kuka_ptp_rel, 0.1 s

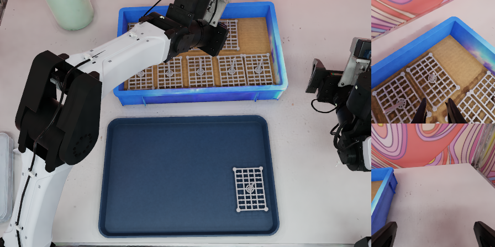R joints 2 98 26 54 8 4, 418 -313 103, 95 -11 -30, -12 -99 -3, 96. L joints -33 135 109 -16 5 2, 522 -51 88, 56 -47 -68, -62 -78 3, 28. Camera -2 1 725, 41 3 -91, 1 -100 -3

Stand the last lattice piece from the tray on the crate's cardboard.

L: PTP_REL {A1 -0.79, A2 -3.07, A3 -4.19, A4 1.78, A5 -0.35, A6 -0.51}
L: GRIP(29.0)
